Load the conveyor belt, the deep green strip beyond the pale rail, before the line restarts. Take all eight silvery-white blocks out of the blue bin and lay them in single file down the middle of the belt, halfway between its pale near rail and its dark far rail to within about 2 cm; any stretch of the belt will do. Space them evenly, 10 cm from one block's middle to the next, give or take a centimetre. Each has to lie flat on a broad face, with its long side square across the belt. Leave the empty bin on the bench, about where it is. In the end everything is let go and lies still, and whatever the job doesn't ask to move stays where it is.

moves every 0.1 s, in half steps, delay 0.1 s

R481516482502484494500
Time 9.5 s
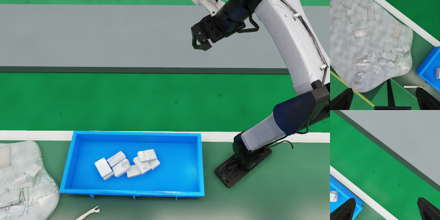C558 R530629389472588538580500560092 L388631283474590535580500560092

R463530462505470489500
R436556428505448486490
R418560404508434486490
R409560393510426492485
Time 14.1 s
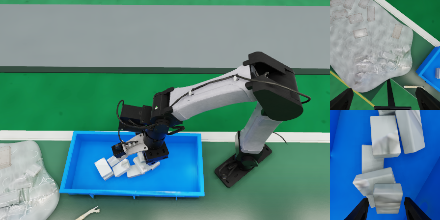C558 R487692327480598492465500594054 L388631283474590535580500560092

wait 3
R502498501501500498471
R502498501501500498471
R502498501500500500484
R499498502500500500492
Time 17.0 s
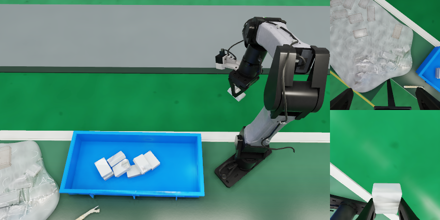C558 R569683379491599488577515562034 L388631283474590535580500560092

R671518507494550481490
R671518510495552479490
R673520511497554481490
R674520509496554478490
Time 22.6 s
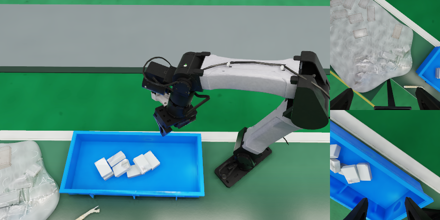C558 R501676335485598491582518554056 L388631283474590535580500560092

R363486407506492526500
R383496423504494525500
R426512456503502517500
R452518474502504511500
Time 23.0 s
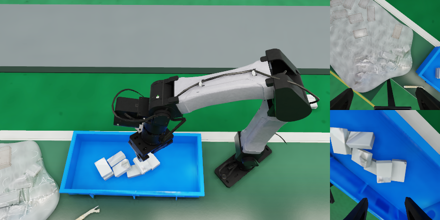C558 R486680321482598491577520561056 L388631283474590535580500560092

R468504487502504511500
R477496491500502510500
R483494493501500508500
R486496492501500506500
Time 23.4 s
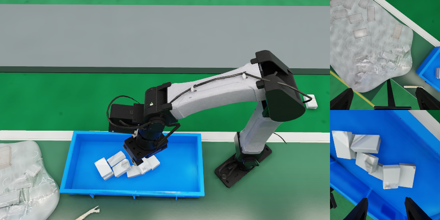C558 R484681321480598492577521560056 L388631283474590535580500560092

R486496492501500506500
R486496492501500506500
R487494494501500506500
R491494496
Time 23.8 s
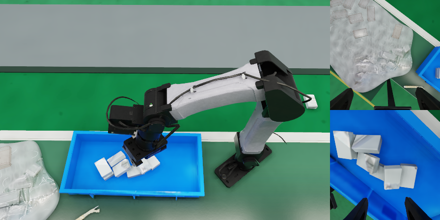C558 R483681320479597492577522560056 L388631283474590535580500560092

R491496499
R494496501
R496496499
R498496499
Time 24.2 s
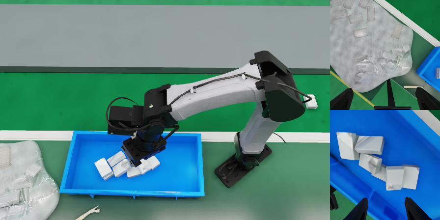C558 R482681320478597492577522560056 L388631283474590535580500560092

R498496499
R497496500
R497496500
R497496500
R497496500
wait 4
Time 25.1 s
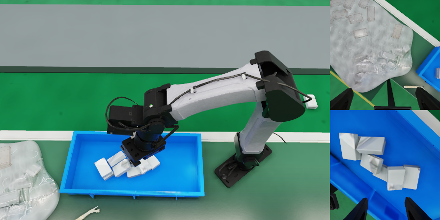C558 R482680320477597492577523560056 L388631283474590535580500560092

hold
R504522501500500493500
R507544500501500484500
R510564500502500477500
R512570501501500474500
R512556501499500480500
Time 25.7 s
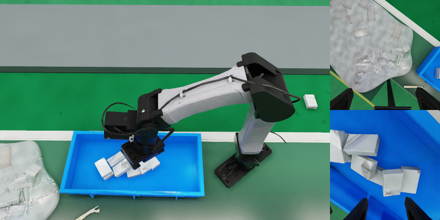C558 R483689320488599493579514560056 L388631283474590535580500560092

R510540500500500486500
R507522500500500493500
R506516499499500494500
R506510499
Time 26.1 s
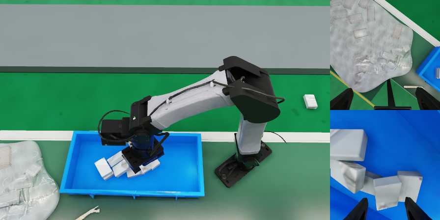C558 R484693320494600493580509560056 L388631283474590535580500560092

R506510499
R506506499
R506506499
R506504499
R506504499
R506504499
R506504499
R506504499
R504504501
R504504501
R504504501
R504504498
R504504498501500498469
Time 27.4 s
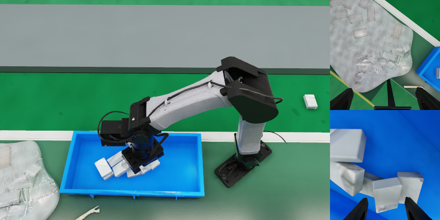C558 R484694320495600493580509560056 L388631283474590535580500560092

R506504499501500498469
R504502501501500498483
R504502501501500498490
R503502500500500500490
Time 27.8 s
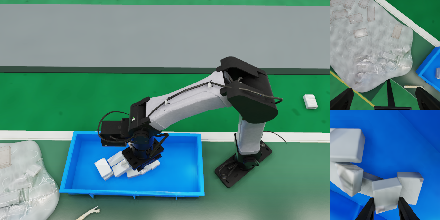C558 R484694320495600493580508560035 L388631283474590535580500560092

R503502500500500500490
R503478500
R503454500
R507410507500502500490
R514368515498504499490
R557370552498504496490
R605390583497504491490
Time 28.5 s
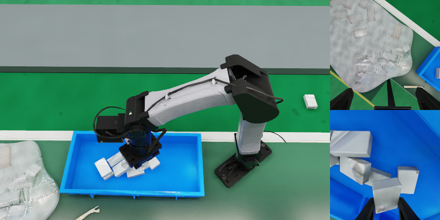C558 R483683321494600493580509559035 L388631283474590535580500560092

R645432611496506485490
R656464612495506482490
R655482606495504482490
R642484604495504487490
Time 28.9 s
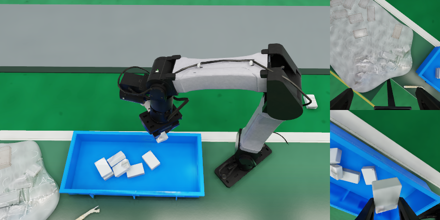C558 R503677343499600493587505549035 L388631283474590535580500560092

R633484607496504492490
R627488608497504493490
R632498602499504492490
R636506595500502490490
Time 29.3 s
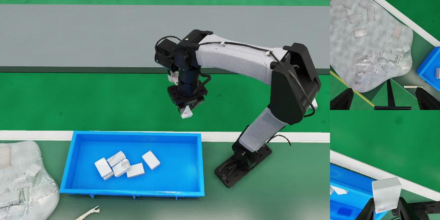C558 R521677364500600491593504537035 L388631283474590535580500560092

R649512580499502487490
R655516572499502487490
R660522553499502487490
R663524546499502487490
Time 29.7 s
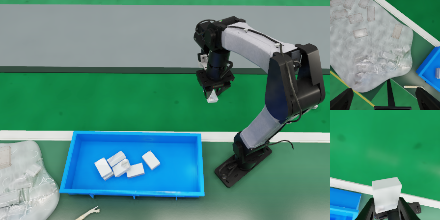C558 R546680377503599490597500525035 L388631283474590535580500560092

R665524532502502487490
R667524526502504487490
R669524520502506487490
R671524517502508487490
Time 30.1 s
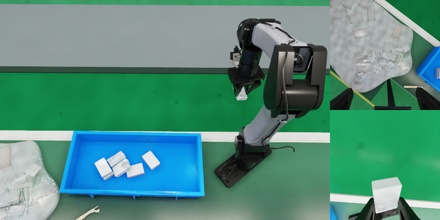C558 R573685380506599488599495513035 L388631283474590535580500560092

R669524516502508487490
R669520520505510486490
R654518527506508487490
R643516536510508485490
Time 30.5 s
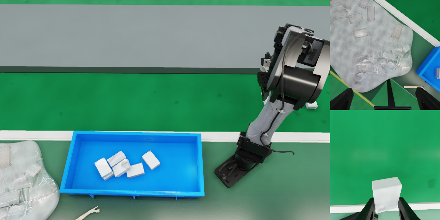C558 R598692379507598484600493501035 L388631283474590535580500560092

R597520529508502489490
R561526518506498492490
R530520509503494495490
R519516504502496497490
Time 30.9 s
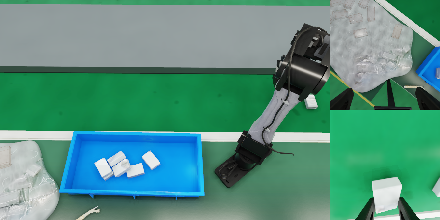C558 R609697382510599486600490499035 L388631283474590535580500560092

R512510496
R511506495
R509500497
R509500497
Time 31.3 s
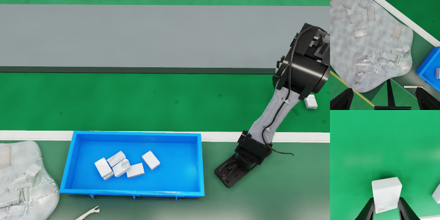C558 R609699382510599487599490499035 L388631283474590535580500560092

R509498497
R508498496
R508498496
R507498497
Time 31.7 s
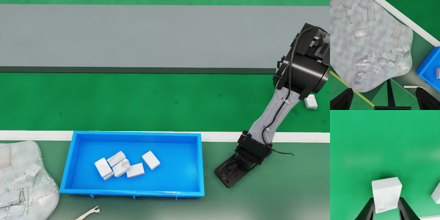C558 R610699382510599487599490499035 L388631283474590535580500560092

R504498498
hold
hold
hold
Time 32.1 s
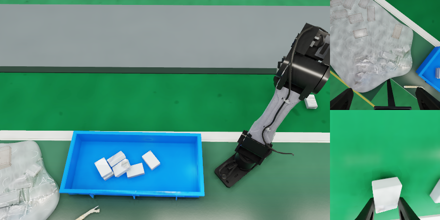C558 R610699382510599486599489500035 L388631283474590535580500560092

R502498501500500500517
R500498503500500500517
R500498503500500500512
hold
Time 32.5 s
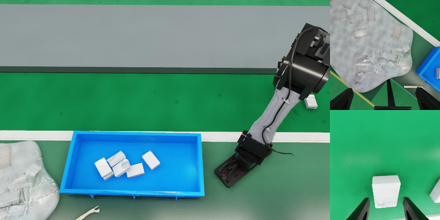C558 R610699382510598486599489500051 L388631283474590535580500560092

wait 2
R498464503
R495432507
R445414498499476509505
R389410484495452518505
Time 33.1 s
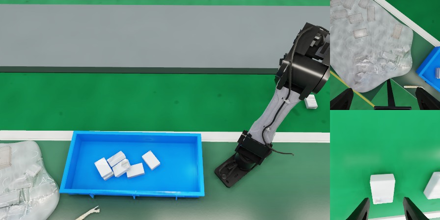C558 R611693384511599488599489500053 L388631283474590535580500560092

R336426469494434523506
R313444464494424525500
R305466454495424528506
R308476454493426527500
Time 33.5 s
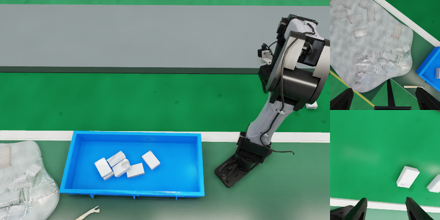C558 R588683384510599491592494538060 L388631283474590535580500560092

R313478457497426525506
R317476458498428523500
R322478447498428523506
R328478436498428520500
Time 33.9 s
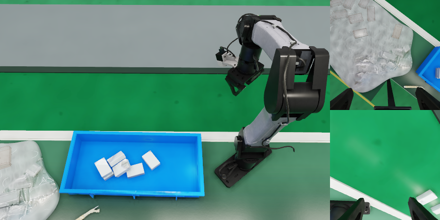C558 R559680382506600496568499574067 L388631283474590535580500560092

R338478418499430519506
R345476404500432517500
R358474389505434518500
R367474380506434516500
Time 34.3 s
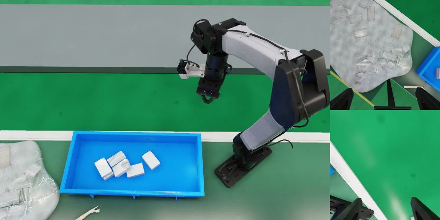C558 R532676372501600502528498596073 L388631283474590535580500560092

R375480371506432516500
R378488371507432515500
R380492375508430513500
R375492381511428515500
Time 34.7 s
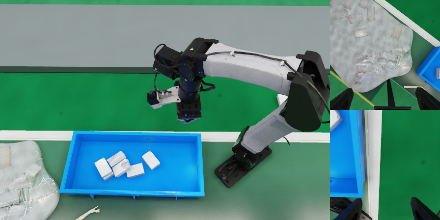C558 R512675350497600504483496598073 L388631283474590535580500560092

R365492386513434516500
R355492389513438519500
R375504406509454519500
R397516423506468516500
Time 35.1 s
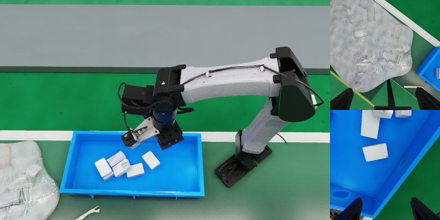C558 R493676331492599506447490584073 L388631283474590535580500560092

R440528456503484509500
R467530474503492507500
R480516486501498508500
R488508489500498507500
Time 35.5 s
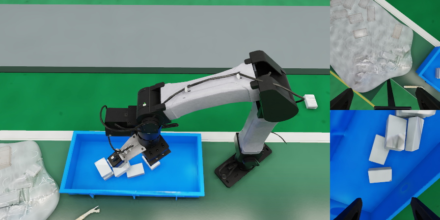C558 R487680326491599508442488580073 L388631283474590535580500560092

R494508491
R497508491
R497508491
R498508489
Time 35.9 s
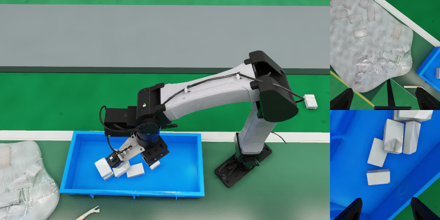C558 R486680326490599508442488580073 L388631283474590535580500560092

R499508492
R499504494
hold
hold
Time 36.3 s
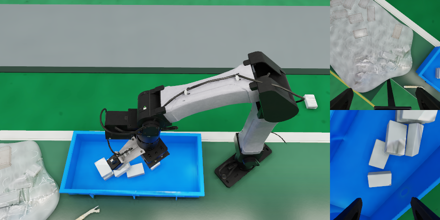C558 R486681325489599508441487580073 L388631283474590535580500560092

hold
hold
hold
R504520498500500493500
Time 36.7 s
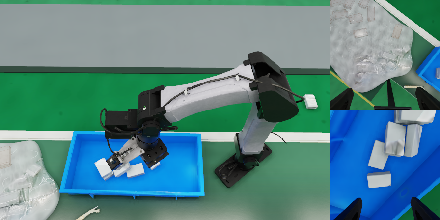C558 R486681325489599508441487580073 L388631283474590535580500560092

R507540497500500486500
R511562498500500476500
R514576500502500470500
R516570501501500471500
R518560503501500474500
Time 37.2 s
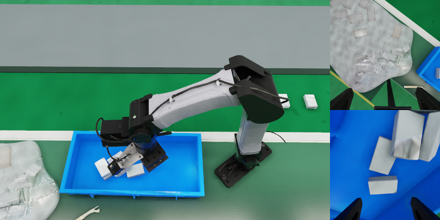C558 R487692325502600508440495580073 L388631283474590535580500560092

R514544500501500481500
R514536500501500484500
R513526502501500488500
R512520501501500488500
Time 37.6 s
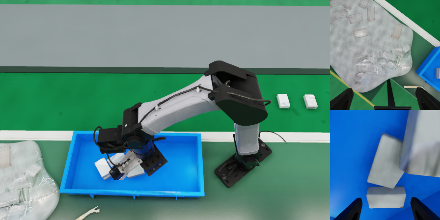C558 R488698325509599508440499580073 L388631283474590535580500560092

R510514502501500491500
R509510501500500493500
R508504503
R508504503
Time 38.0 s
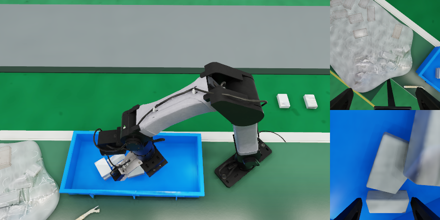C558 R489699325511599508440500580073 L388631283474590535580500560092

R509504501
R509504501
R508504503
R508504503
R506502502
R506500502
R506498502
